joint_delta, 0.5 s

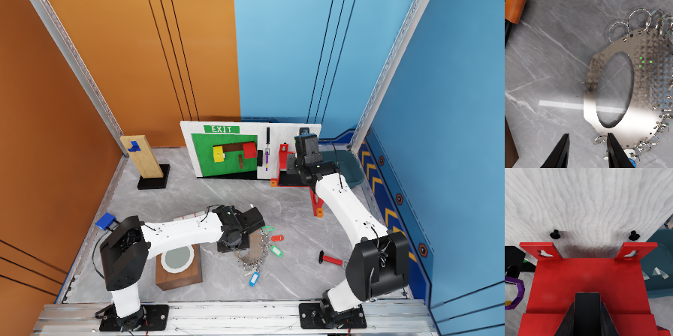R joints 14 88 79 -30 12 11, 442 -227 248, 77 -1 -63, -3 -100 -2, 20. L joints -61 108 79 -56 -11 -67, 210 2 69, 21 3 -98, 11 -99 0, 37. Camera -123 -69 888, 64 0 -77, -1 -100 -1

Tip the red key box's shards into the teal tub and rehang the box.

R498517530471513501480 L500500500500500500499
